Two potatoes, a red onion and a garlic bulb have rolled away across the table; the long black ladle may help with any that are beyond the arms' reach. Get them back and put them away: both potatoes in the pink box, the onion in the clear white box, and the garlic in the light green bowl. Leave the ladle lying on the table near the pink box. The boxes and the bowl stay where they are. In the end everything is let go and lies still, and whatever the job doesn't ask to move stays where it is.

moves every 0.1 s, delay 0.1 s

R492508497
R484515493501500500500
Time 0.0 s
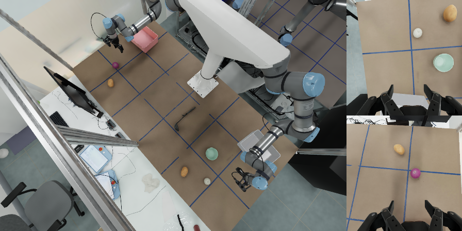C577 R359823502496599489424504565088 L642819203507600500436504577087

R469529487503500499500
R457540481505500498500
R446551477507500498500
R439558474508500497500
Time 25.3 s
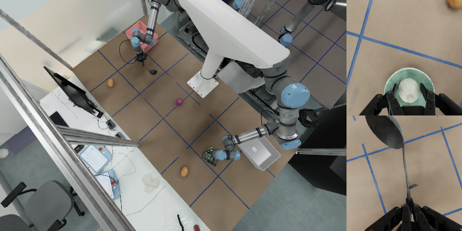C577 R410856495500600500411500455009 L596873243500600500413500549071

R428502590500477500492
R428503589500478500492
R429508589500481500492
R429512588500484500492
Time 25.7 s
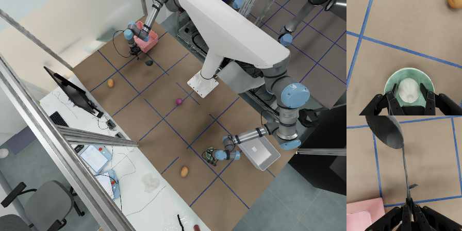C577 R395856513500600500420500440009 L596873243500600500413500549071

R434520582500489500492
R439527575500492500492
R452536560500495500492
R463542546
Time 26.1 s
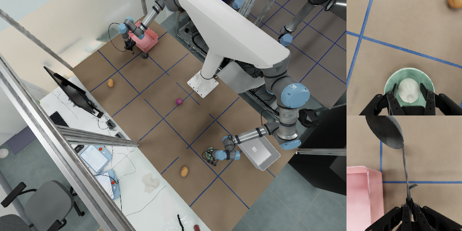C577 R376861536500600500429500430009 L596873243500600500413500549071

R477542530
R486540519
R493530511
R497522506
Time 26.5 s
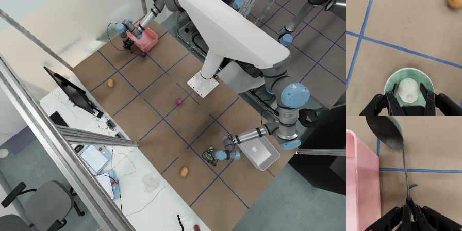C577 R369870544500600500430500428009 L596873243500600500413500549071

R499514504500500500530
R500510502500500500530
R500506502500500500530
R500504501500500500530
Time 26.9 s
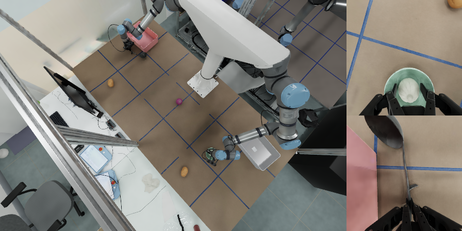C577 R368875545500600500430500428015 L596873243500600500413500549071

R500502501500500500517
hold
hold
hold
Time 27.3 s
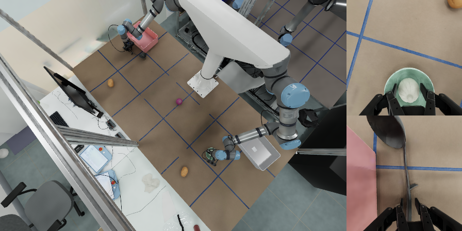C577 R368875545500600500430500428039 L596873243500600500413500549071

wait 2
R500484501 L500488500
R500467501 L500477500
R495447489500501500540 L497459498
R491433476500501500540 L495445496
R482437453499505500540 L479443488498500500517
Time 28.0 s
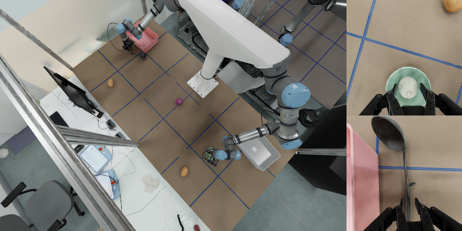C577 R368869544500600500430500428039 L595868243500600500413500549071

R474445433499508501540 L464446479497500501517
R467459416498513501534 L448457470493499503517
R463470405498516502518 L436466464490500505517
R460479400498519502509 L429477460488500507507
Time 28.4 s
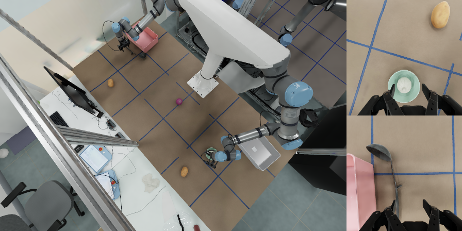C577 R362856530500600500426499433079 L588855239499600498413500549084

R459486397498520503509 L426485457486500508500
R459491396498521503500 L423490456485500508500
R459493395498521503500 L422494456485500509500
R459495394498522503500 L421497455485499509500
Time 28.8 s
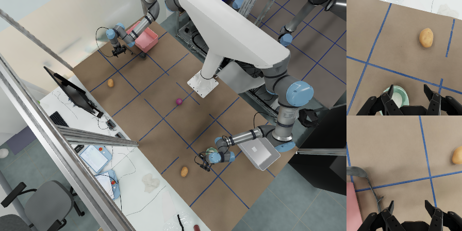C577 R352852506497600498416497446088 L571851229493599487413500549087

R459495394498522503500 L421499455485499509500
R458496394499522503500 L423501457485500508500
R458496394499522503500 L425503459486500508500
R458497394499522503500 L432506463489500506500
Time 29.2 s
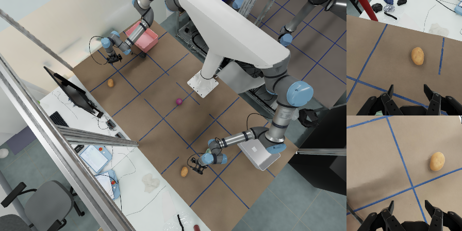C577 R342851481494600497408494462088 L552851217486596474412500548087

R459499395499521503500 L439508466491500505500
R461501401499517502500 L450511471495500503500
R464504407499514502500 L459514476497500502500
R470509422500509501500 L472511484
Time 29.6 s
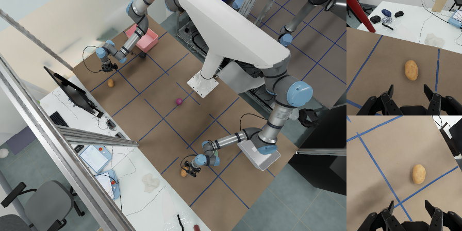C577 R332851456491600498403491479088 L538853209482593467412500548087

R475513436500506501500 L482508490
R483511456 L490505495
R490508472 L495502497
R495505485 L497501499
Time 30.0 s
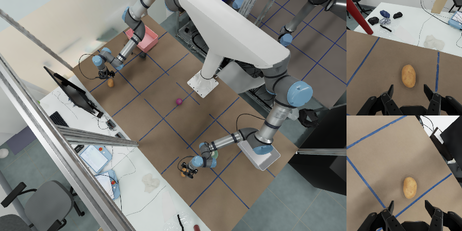C577 R326853440490600498402490485088 L533855205482592466412500548087

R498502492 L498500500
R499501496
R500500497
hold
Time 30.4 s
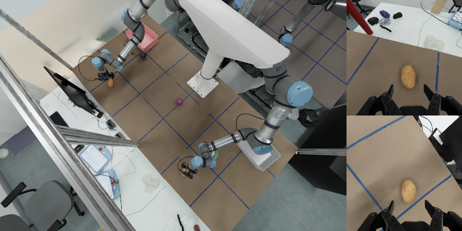C577 R325854437490600498402490485088 L532855205482592466412500548087

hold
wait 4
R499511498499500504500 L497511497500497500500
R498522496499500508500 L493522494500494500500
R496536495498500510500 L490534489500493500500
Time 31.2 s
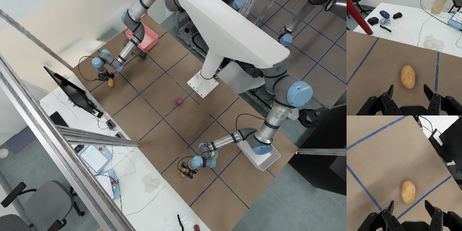C577 R325855436489599498402489485088 L532856205482592466412500547087

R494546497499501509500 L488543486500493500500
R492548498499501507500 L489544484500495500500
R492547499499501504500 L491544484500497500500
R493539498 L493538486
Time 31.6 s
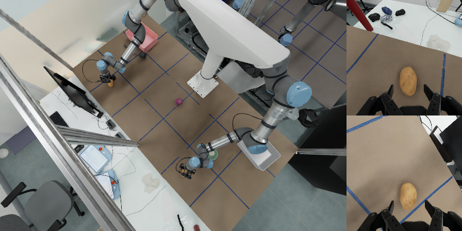C577 R323864436482598497403482486088 L529865202484592465409500542087

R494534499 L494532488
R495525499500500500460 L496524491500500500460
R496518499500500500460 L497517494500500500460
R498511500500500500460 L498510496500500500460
